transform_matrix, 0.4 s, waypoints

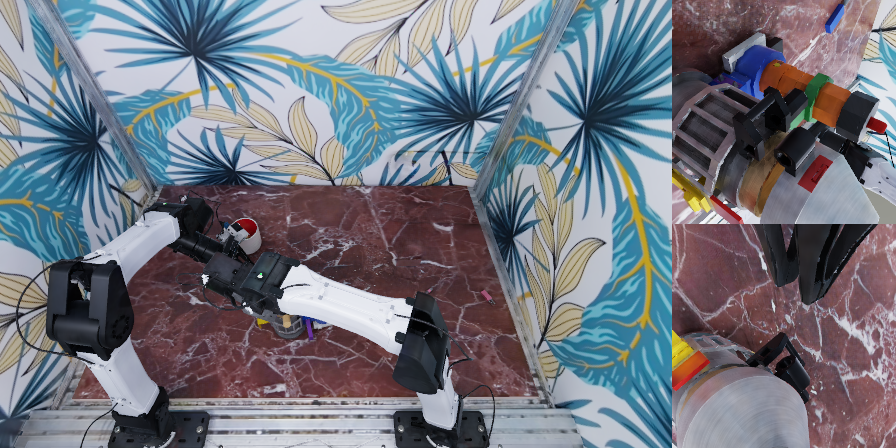R 241 63 214, 54 6 -84, 80 -33 49, 22. L 307 125 171, -15 -82 -55, 15 -57 81, 16. Camera -109 -65 883, 62 -1 -78, 0 -100 1
right matrix: 0.248 0.805 0.539 0.241 0.941 -0.331 0.061 0.063 0.228 0.493 -0.840 0.214; gripper: 0.022
left matrix: 0.976 0.154 -0.151 0.307 -0.037 -0.573 -0.819 0.125 -0.212 0.805 -0.554 0.171; gripper: 0.016

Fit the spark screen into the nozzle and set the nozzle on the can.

right matrix: 0.249 0.804 0.541 0.241 0.940 -0.335 0.065 0.061 0.233 0.492 -0.839 0.211; gripper: 0.007
left matrix: 0.977 0.150 -0.151 0.306 -0.039 -0.573 -0.819 0.124 -0.210 0.805 -0.554 0.172; gripper: 0.015
